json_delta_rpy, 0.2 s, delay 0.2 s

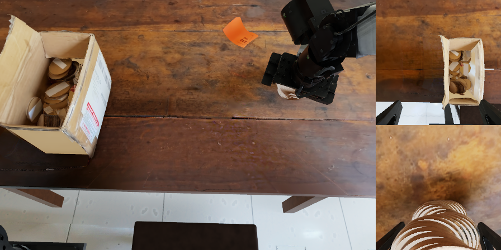R 373 -200 24, 32 -8 -94, -35 -94 -4, 93. L 279 357 313, 46 1 -89, 1 -100 -1, 95. Camera 19 18 503, 47 2 -88, 3 -100 -1

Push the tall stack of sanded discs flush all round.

{"right": {"position": {"x": 2.2, "y": 2.5, "z": -2.1}, "rotation": {"roll": -0.2, "pitch": -0.2, "yaw": -2.3}, "grip": 1.00}}
